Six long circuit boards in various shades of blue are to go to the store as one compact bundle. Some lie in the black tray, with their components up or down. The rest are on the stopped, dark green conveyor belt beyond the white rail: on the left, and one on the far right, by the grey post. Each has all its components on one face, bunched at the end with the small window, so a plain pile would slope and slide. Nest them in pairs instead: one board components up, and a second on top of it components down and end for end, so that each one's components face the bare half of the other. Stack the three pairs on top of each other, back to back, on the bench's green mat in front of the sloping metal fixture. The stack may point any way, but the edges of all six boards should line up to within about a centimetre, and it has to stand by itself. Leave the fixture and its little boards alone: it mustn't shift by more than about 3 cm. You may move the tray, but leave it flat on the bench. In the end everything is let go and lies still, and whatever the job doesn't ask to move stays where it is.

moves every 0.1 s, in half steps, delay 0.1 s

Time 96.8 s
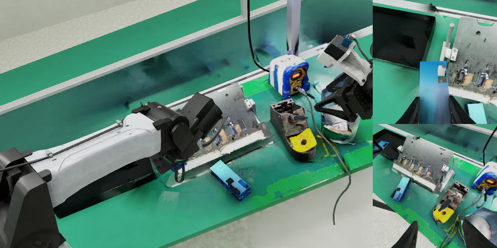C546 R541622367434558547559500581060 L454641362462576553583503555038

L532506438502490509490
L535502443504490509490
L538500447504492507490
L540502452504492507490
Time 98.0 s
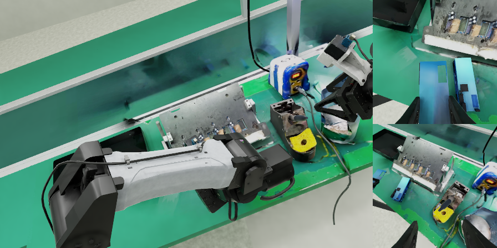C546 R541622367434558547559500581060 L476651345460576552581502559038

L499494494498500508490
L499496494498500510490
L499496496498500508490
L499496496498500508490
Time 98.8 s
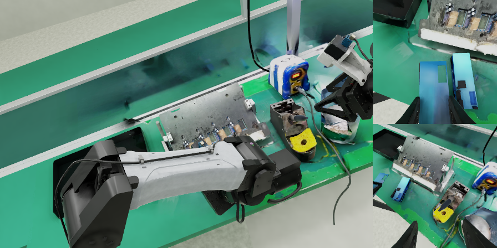C546 R541622367434558547559500581060 L478654345460576551581503559038

L490486498500502508490
L488484497500502508490
L488484499500500508490
L488486497500500508490
L490486498500502508490
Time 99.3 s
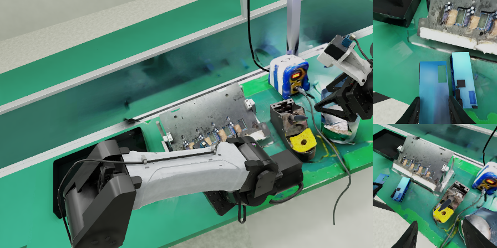C546 R541622367434558547559500581060 L479654345459576551581503559038

L490488500501502506490
L492492500
L495492503
L497494503
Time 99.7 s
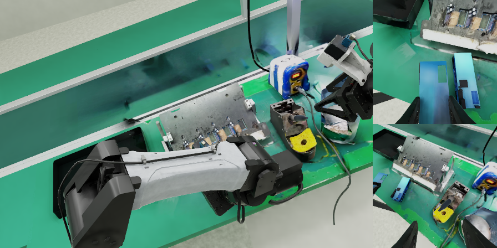C546 R541622367434558547559500581060 L478653345458575551581506559038

L500494502
L500496502
hold
hold
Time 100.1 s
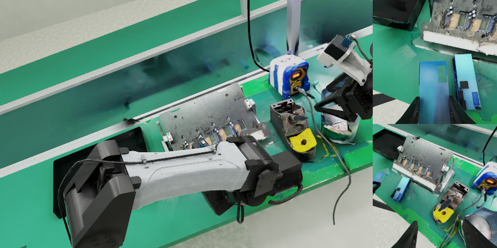C546 R541622367434558547559500581060 L477653345457574551581506559038

L505502512
L511504523
L520510538498500500490
L527518550
L528534562
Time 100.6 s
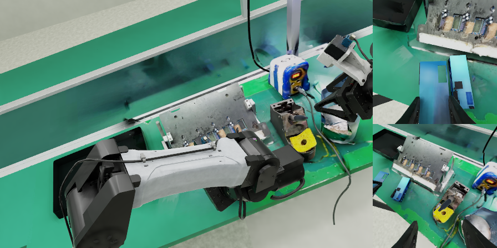C546 R541622367434558547559500581060 L480652349458575552581505558038

L526540562497500505490
L523534549
L521532540
L519532533
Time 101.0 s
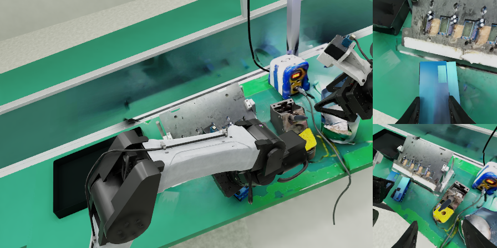C546 R541622367434558547559500581060 L483656356456574551581508558038

L519532533498502500490
L514530528
L509530521
L508530516
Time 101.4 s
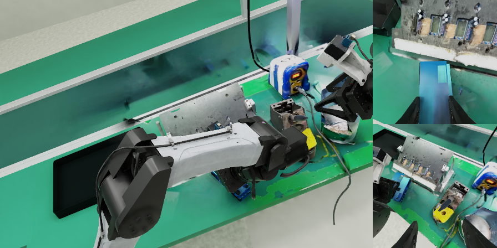C546 R541622367434558547559500581060 L484658359456574550581509557038

L510534517
L509534514
L507534514
L505534512
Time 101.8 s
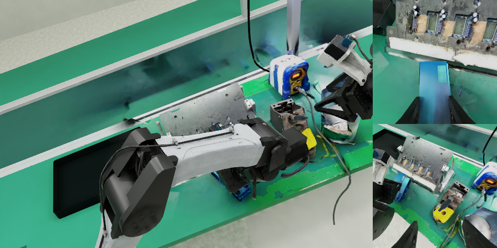C546 R541622367434558547559500581060 L485660360456575550582509557038

L503532511
L502532509
L501530506
L497528505
